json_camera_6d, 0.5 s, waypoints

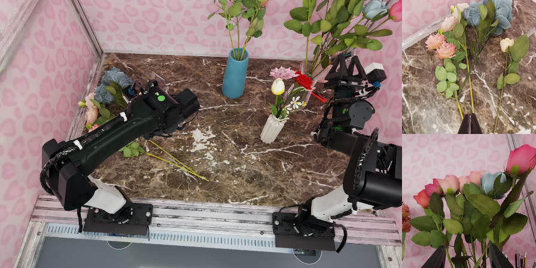R 434 -221 716, 8 -100 0, 97 8 23, 46. L -177 -43 752, -51 -9 86, 68 -65 34, 3. Camera 871, 0 -46 -89
{"right": {"position": [0.434, -0.221, 0.716], "rotation": [0.230, 0.019, -0.973, 0.970, 0.080, 0.230], "gripper": 0.046}, "left": {"position": [-0.177, -0.043, 0.752], "rotation": [-0.526, -0.757, -0.388, 0.682, -0.647, 0.340], "gripper": 0.003}}

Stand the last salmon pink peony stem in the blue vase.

{"right": {"position": [0.434, -0.221, 0.717], "rotation": [0.227, 0.028, -0.973, 0.970, 0.078, 0.229], "gripper": 0.046}, "left": {"position": [-0.184, -0.001, 0.775], "rotation": [-0.750, -0.646, -0.145, 0.569, -0.741, 0.358], "gripper": 0.010}}
